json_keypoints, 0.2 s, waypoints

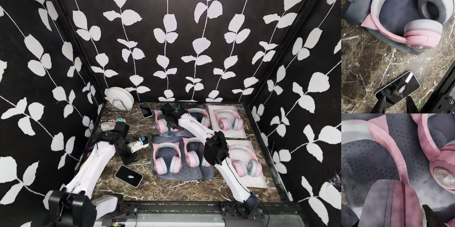R 470 8 83, 47 -11 -88, -23 -97 0, 57. L 211 231 153, 10 -28 -95, -85 -53 7, 30. Camera -109 58 897, 64 -1 -77, 0 -100 2
{"right": {"points": [413.6, 21.1, 188.4, 478.4, 45.1, 83.0, 460.7, -29.8, 83.1]}, "left": {"points": [198.5, 264.9, 267.1, 189.7, 217.6, 154.4, 231.7, 244.0, 151.0]}}

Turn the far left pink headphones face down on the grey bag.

{"right": {"points": [415.3, 15.3, 180.0, 474.4, 12.5, 74.0, 465.4, -23.0, 76.3]}, "left": {"points": [183.5, 265.3, 242.5, 166.0, 239.3, 124.0, 213.2, 254.9, 124.0]}}
